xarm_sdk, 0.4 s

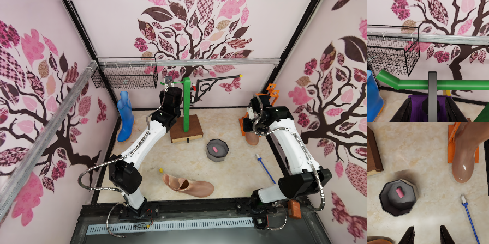R 321 -278 283, 41 -4 -91, -10 -99 0, 28. L 475 135 428, 98 17 -13, 17 -99 1, 43. Camera -137 84 911, 64 -3 -77, -4 -100 0
right.set_servo_cartesian([320.9, -278.5, 283.3, -180.0, -24.2, -5.9])
right.set_gripper_position(259)
left.set_servo_cartesian([474.6, 134.7, 428.3, 177.1, -82.5, 12.7])
left.set_gripper_position(404)

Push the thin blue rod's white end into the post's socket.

right.set_servo_cartesian([324.6, -292.9, 262.4, -179.8, -25.8, 1.7])
left.set_servo_cartesian([460.9, 134.5, 429.1, 177.3, -82.5, 13.3])
left.set_gripper_position(413)
